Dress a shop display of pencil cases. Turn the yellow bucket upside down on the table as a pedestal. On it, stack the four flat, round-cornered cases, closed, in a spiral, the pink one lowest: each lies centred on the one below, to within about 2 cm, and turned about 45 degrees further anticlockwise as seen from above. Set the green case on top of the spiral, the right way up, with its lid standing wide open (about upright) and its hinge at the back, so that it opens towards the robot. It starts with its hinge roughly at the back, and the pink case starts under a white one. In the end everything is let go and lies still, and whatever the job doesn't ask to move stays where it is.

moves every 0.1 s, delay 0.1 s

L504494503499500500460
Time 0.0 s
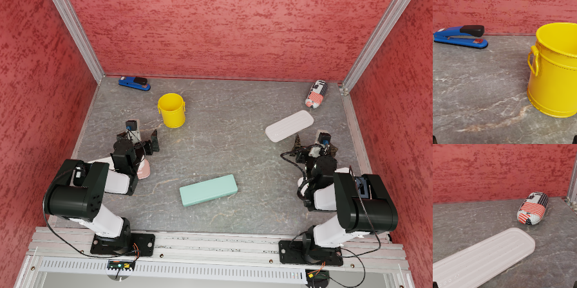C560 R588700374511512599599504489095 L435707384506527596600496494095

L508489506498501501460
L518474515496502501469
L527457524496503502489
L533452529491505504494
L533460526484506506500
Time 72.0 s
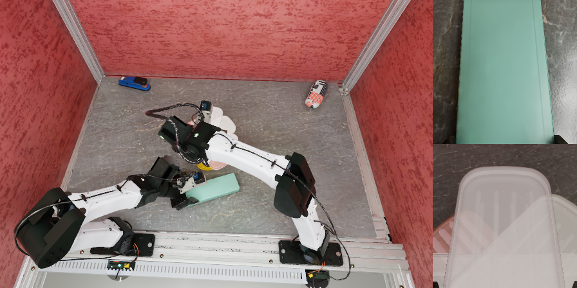C560 R496684369517566573598498479093 L484724329561577516528498404066

R498467502
R498465502501499500500
R500472502500495499500
R501481501500491497500
R504486500500482498500
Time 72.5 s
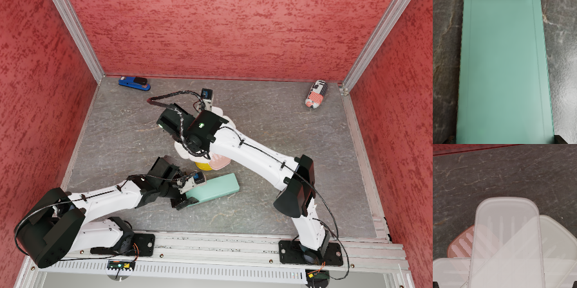C560 R495671368513566574598501481093 L484724329561578517528499404066

R508478500503475501500
R513465500507467508500 L499497498
R511455501511461513500 L499493496
R513457498516457516500 L499483489
R512460496519455516500 L500474484500501500490
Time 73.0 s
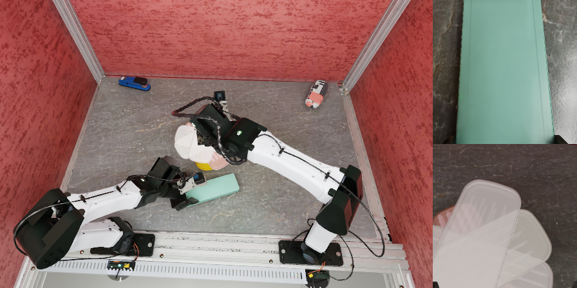C560 R507669363491569572599499513093 L484724328560578517528499404066

R516466490524454516500 L501458481503505499490
R518465486529454517500 L504445483507508498490
R522468477534456517500 L504430487511514498490
R524466471539457517500 L502423489514518500490
R524468464543459515500 L499420494516520502490
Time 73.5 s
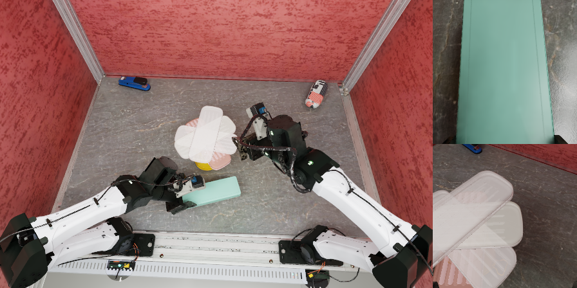C560 R527668356449550570583506555093 L484707322561577517521505402066

R525469458546461513500 L497420496516521504490
R520472454546464509500 L494423501516521504490
R516475451546467505500 L493425506515520505490
R509477453542471502500 L492435509513518504490
R507480455538475500500 L494442507511518503490
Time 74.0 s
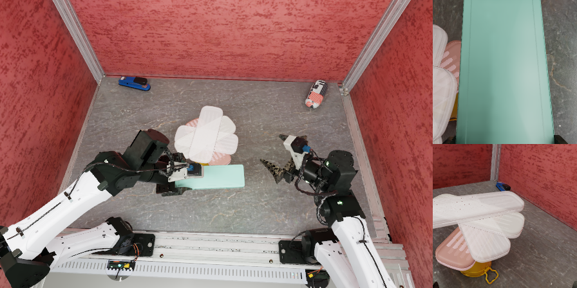C560 R543667342424513564563485576093 L483675325562576520500525403066

R502482464529480499500 L495452504509517502490
R499484471524484498500 L497458503508515501490
R496484480517488498500 L499467501506513500490
R496486487512492498500 L500473500505511498490
R498488493507495499500 L501481497503509497490
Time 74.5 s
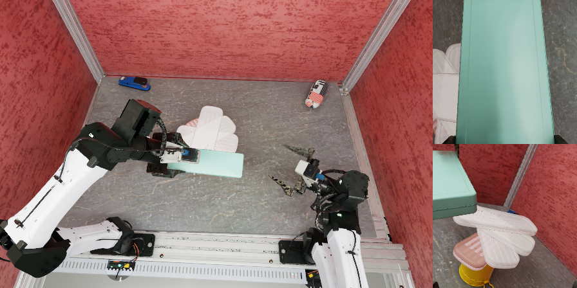C560 R545666332414498551548463579093 L481660330560578519486533407066

R499490497505498500500 L502485496503507496490
R500491499504499500500 L504487496503505495490
R500492500 L505487498503504495490
R500494500 L506486499503504494490
R500495501 L506486499503504494490
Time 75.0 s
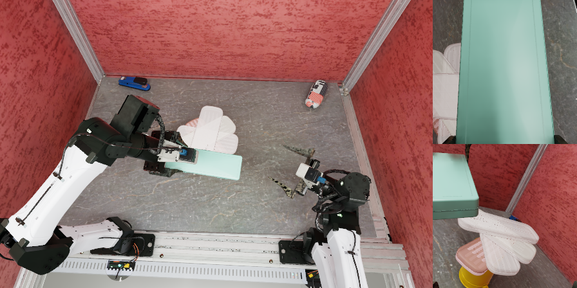C560 R544664330413496548545458579093 L480659330559579517482533407066

R500497502 L505488499503503495490
R500497502 L504492500502502496490
R500498501 L503494501502501497490
R500497501 L502495502
R500497500 L501496502
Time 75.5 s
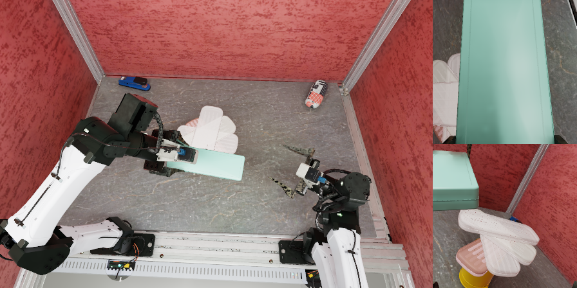C560 R544664330412496548545458579093 L481656329563576516481535408066

R500497500 L500497501
hold
hold
hold
hold
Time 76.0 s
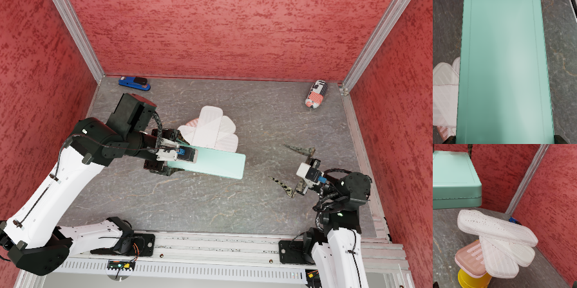C560 R544663330412496548545458579093 L482655329564575517481536409066

hold
hold
hold
hold
R494499496500495500500
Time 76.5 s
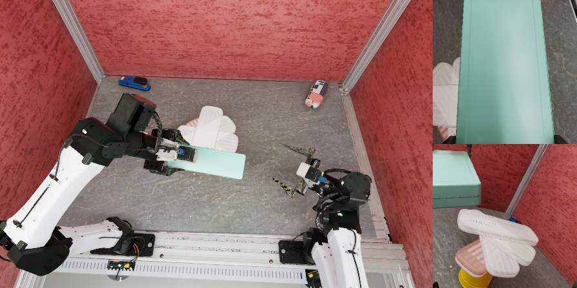C560 R544663330412496548545458579093 L482655329564575517481536409066

R488499491499490500500
R475498483498481501500
R464498475497473501500
R457497477498474501500
R456495483499480501500
R460494493502489500500
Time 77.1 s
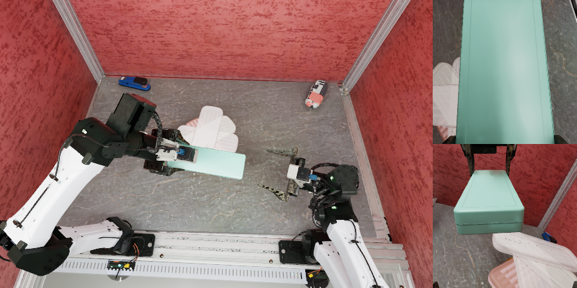C560 R532663324403497524523464590093 L482655329564575517481536409066

R465495503503498500500
R471496509504503500500
R475499511503505500500
R482500511503505500500
R487499510503504501500
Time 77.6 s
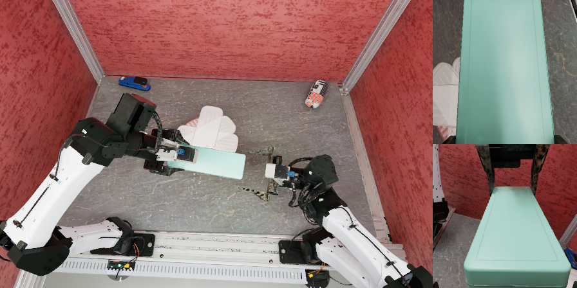C560 R518662323401497515515465593093 L482655329564575517481536409066

R494496507504503501500
R497495504505502502500
R499494501505501502500
R499495499505500501500
R499496498504499501500
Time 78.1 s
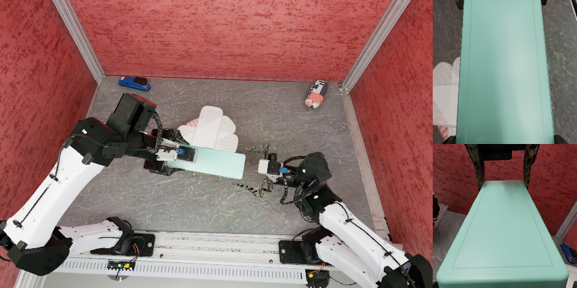C560 R516663326402498519518466592093 L482655330564575517481537409066

R499497498504499501500
R499497498503499501500
R499498498
hold
hold
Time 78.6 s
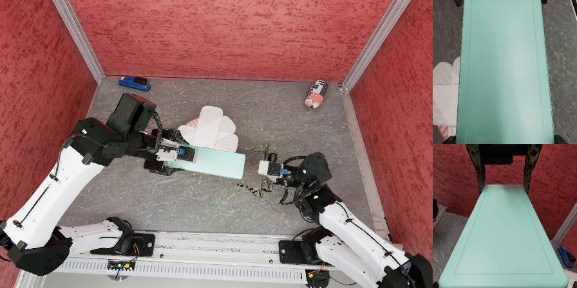C560 R516662326402497518518463591093 L482655330564575517481537409066

hold
hold
hold
hold
R500501500499500500460
R500501500499500500460
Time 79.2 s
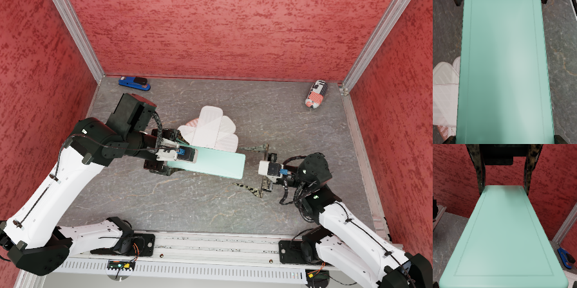C560 R516662326402496518518463591085 L482655330564575517481537409066

R500501500499500500477
R500501500500500500487
R500501500500500500487
R500501500500500500487
R500501501501500500490
R500502501502500499490
R501502502507501499490
